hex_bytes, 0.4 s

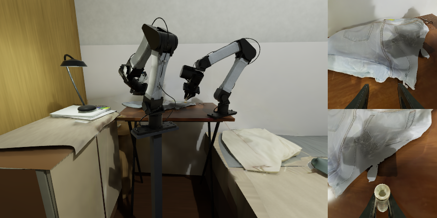R 147 168 969, -26 80 55, 96 27 6, 18. L -118 141 948, 35 53 77, 91 -2 -40, 46. Camera 262, 0 24 97, 100 0 0

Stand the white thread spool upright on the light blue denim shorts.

77E6997D2932A7B5BFDF88008008008008008007F4
